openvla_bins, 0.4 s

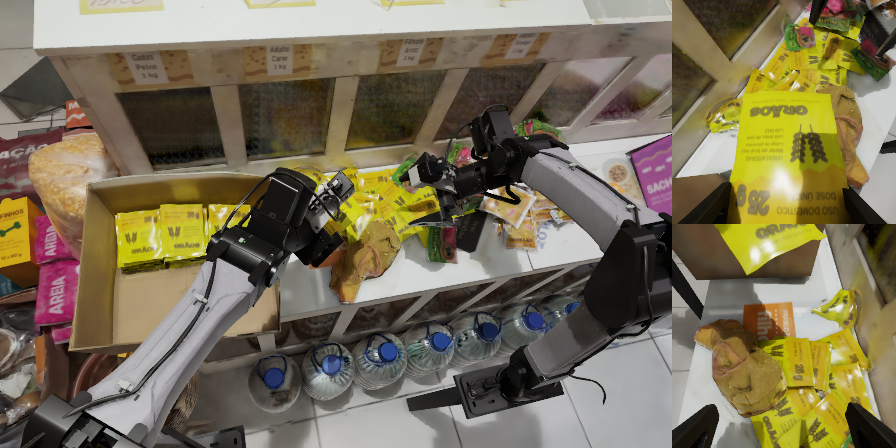R 146 -47 789, -83 28 48, -14 -94 31, 92. L -29 -6 703, 36 -18 92, 68 72 -12, 74. Camera 815, 11 -45 -89

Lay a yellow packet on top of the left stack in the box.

175 158 137 102 178 232 255 68 144 102 153 117 84 194
